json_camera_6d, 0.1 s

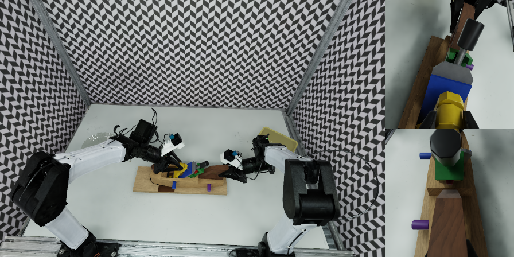R 112 172 800, -87 29 40, 4 -76 65, 22. L -54 140 776, 81 41 42, 15 54 -82, 26. Camera 817, 1 -65 -76
{"right": {"position": [0.112, 0.172, 0.800], "rotation": [-0.493, -0.585, -0.644, 0.045, -0.756, 0.653], "gripper": 0.022}, "left": {"position": [-0.054, 0.140, 0.776], "rotation": [0.572, -0.729, -0.375, 0.154, 0.545, -0.824], "gripper": 0.026}}

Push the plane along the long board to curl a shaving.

{"right": {"position": [0.112, 0.173, 0.800], "rotation": [-0.493, -0.586, -0.644, 0.044, -0.755, 0.654], "gripper": 0.000}, "left": {"position": [-0.054, 0.140, 0.776], "rotation": [0.595, -0.535, -0.600, -0.022, 0.736, -0.677], "gripper": 0.000}}
